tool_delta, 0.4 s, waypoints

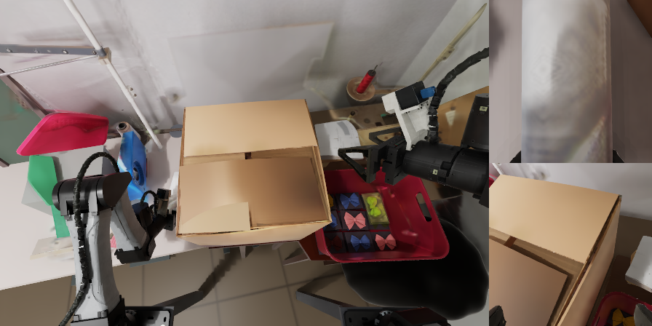R 223 362 223, -53 58 62, 83 21 51, 93. L -277 820 229, 17 69 71, 97 0 -24, 55. Camera 850, 0 89 45, 100 0 0

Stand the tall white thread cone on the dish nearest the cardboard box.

R500500500500500500499 L542500450499481497459
